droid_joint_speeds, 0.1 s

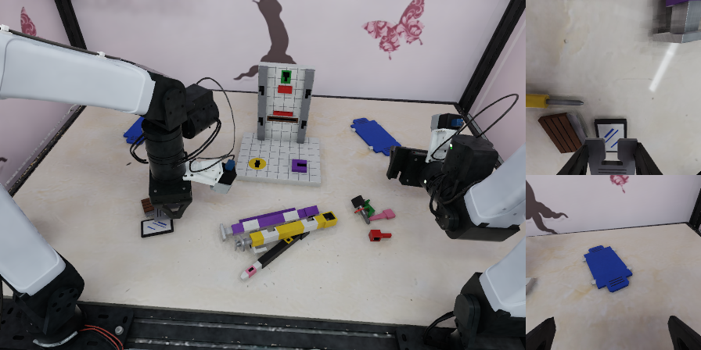R joints 0 91 14 62 -1 5, 370 -300 95, 96 2 -27, 0 -100 -10, 94. L joints -31 88 56 -58 -3 43, 217 179 60, 3 5 -100, -96 -26 -4, 41. Camera -193 5 543, 72 2 -69, 5 -100 3

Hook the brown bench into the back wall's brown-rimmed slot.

[0.00, 0.00, 0.00, 0.00, 0.00, 0.00, 0.00, -0.08, 0.28, 0.29, -0.02, 0.02, 0.80, 1.00]
